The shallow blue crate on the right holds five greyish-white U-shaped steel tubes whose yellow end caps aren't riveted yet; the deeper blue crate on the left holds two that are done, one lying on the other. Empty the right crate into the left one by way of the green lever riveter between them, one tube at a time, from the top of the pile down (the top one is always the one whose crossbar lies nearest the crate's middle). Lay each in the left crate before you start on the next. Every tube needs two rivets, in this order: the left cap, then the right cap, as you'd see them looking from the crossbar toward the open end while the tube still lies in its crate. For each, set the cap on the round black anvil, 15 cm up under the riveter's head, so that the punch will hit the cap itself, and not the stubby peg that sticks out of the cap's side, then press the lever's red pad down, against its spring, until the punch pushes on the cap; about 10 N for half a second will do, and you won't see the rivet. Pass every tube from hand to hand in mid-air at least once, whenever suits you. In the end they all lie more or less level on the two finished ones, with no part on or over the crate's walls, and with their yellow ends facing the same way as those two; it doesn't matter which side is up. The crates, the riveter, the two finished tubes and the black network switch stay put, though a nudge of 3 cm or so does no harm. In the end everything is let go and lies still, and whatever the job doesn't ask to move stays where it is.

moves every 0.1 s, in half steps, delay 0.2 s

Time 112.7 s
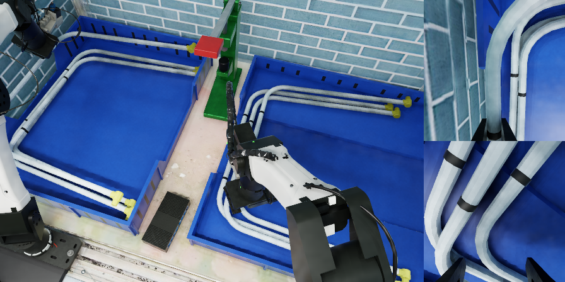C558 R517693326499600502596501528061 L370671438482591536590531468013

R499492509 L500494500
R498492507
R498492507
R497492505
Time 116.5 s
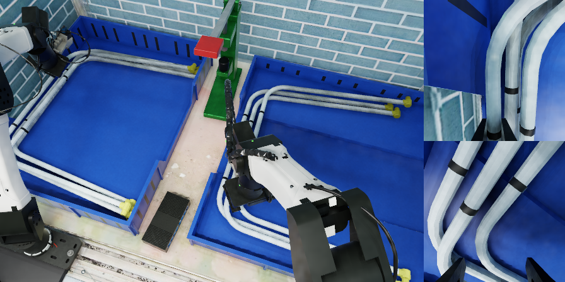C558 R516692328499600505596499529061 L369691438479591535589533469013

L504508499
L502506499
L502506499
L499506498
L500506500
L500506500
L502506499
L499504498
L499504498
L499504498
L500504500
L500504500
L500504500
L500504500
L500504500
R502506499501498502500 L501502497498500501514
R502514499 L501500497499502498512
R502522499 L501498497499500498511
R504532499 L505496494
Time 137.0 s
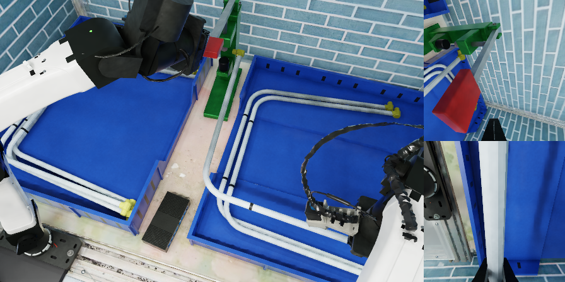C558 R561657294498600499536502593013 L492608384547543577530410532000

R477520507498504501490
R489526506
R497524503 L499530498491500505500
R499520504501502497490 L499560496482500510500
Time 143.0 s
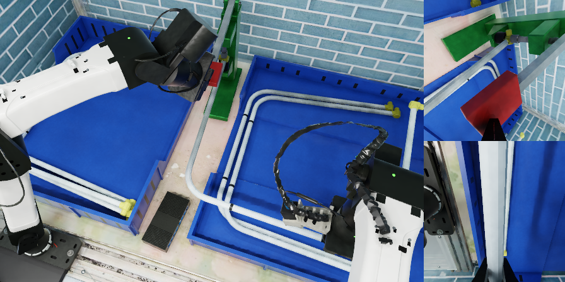C558 R553662295498600497536503593013 L492636383538571559544430556000

R502482499 L484352484543498476500
R504478499 L484372482538498480500
R485480505 L467392475527498487500
R466484511497504497490 L449412472517496495500
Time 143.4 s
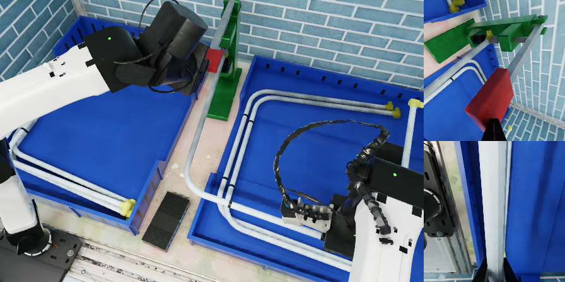C558 R552661296496600499536502593013 L491623381543559568539420545000

R443490518497508497490 L430436470507498508540
R431494520497516497490 L416448468502500518540
R448498514495520497490 L426446473502502514534
R448502516494524495490 L428446479500502513509
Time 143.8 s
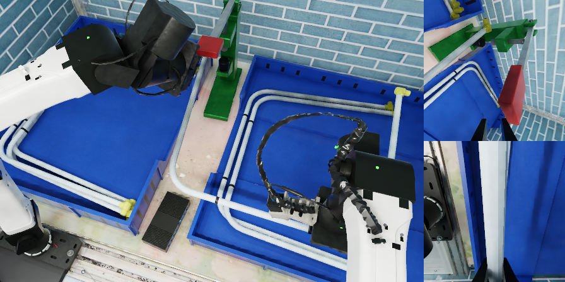C558 R544658300496600501532500595013 L485620377540561568544422544026

R446504521496526495490 L429450480495502512505
R437504526498524492490 L426456484493502511500
R434506531500524492490 L425466488491500511500
R435506539501528491490 L427478487489500512500
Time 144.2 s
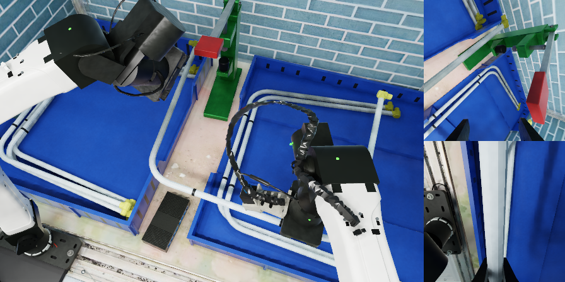C558 R532658301494600498536504593013 L475621373531572563555433549047

R434508544503528491490 L429478487489502512500
R454506540506526492490 L448470489495502504500
R454506540508524491490 L449474491495502504500
R449506543509522489490 L448478493494500506500
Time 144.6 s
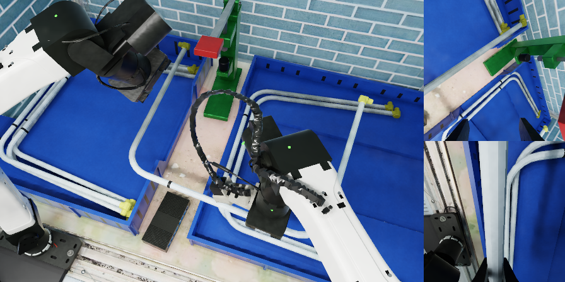C558 R519659305494600495540507591013 L465625371520582554562447557048

R435508548509520489490 L440484496492498509500
R453510544509516489490 L453480496495500506500
R454510546509518489490 L455488495495500506500
R450508547511518488490 L451498497494500508500
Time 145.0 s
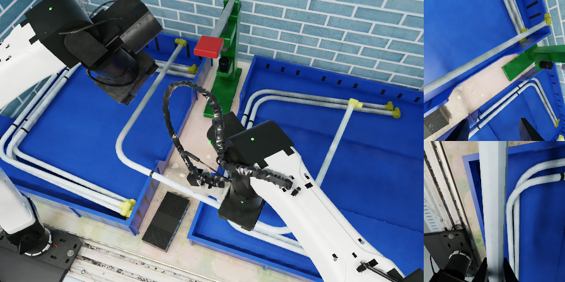C558 R507660308494600495546508588013 L456629370511588546566459564048

R434510550510518486490 L443508499491498511500
R451512545513514488490 L453504498495500510500
R454514546513516488490 L455504495495500510500
R452514549515518487490 L452512494493500513500
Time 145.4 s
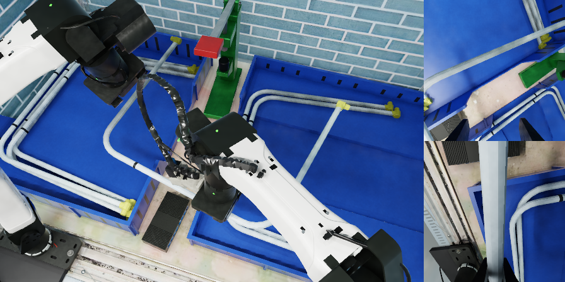C558 R496662312494600494551508586013 L448634370502593537567471568048

R440514555514518485490 L442522495490498516500
R454514548514514485490 L453510498495500512500
R457518549518514484490 L456512495497500511500
R455518552520516483490 L454518494495502512500
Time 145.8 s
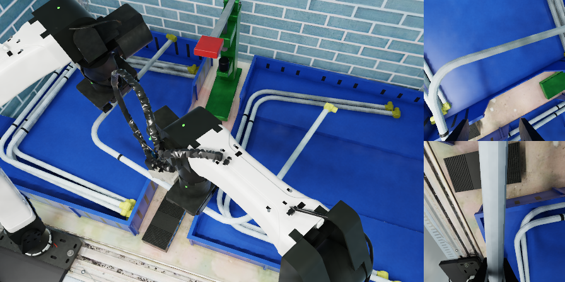C558 R485663315494600494555508583013 L441640369491596528568485572048

R443520558522516483490 L446528494494500514500
R440528563525516480490 L443534493493500517500
R445532565526518477490 L447536492494500514500
R464526559526516477490 L458526494497502511500
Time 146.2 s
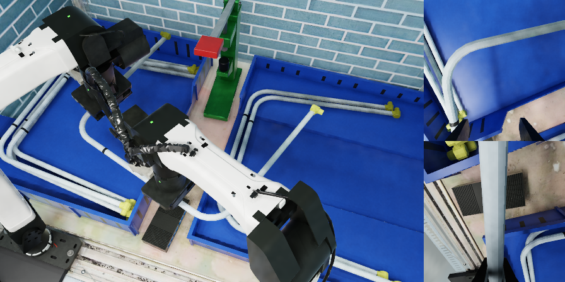C558 R473666319495600496559507580013 L433649367481596518567500574048

R474524558530516476490 L465532496500502506500
R486522557531514473490 L473532494501504504500
R496518554530512474490 L480526496503504503500
R510512545526508475490 L487522506506504500500
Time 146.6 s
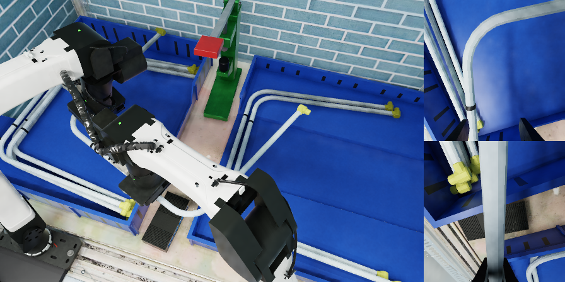C558 R462670323498600500564501577013 L425658363471595508566514574048

R524508536523506478490 L493518513510504497500
R530502535521504479490 L492520513510504497500
R529500533521504479490 L497508516511504496500
R529500531521504481490 L499504517513504496500
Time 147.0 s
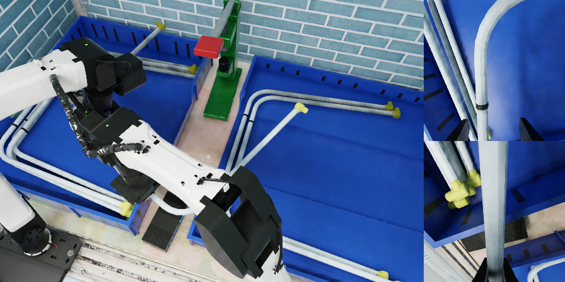C558 R459672325501600503566497575013 L422665361467594503565520573048

R527502531519502481490 L500500519513504496500
R526502530517502482490 L497502516511502496500
R523502526516500484490 L497500518511502496500
R519502521512500486490 L498498515511502496500
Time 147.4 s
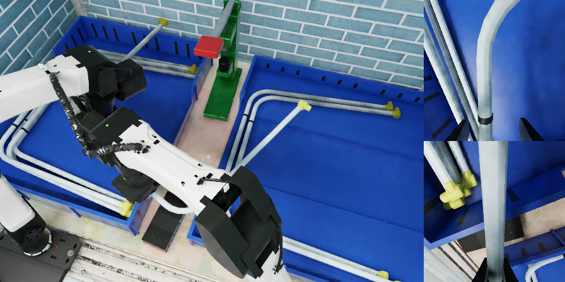C558 R460672327503600506567494574013 L422669361467594503565521573048

R514498517512500490490 L498498515510504499500
R511498513508500493490 L498500515510504499500
R507498508505500496490 L498496515510504499500
R503498503 L498494515510502499500
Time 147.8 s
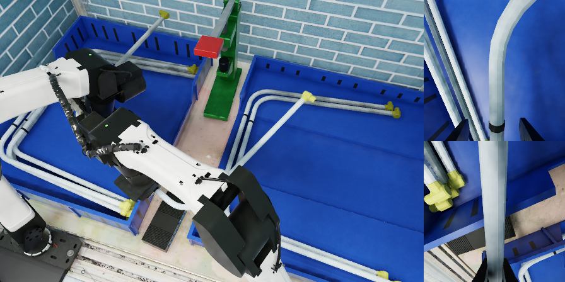C558 R462672329508599510566487574013 L421671362467594503565520573048

L500490515510502499500
L500488515510502499500
L500488513510502499500
L498488513510504499500
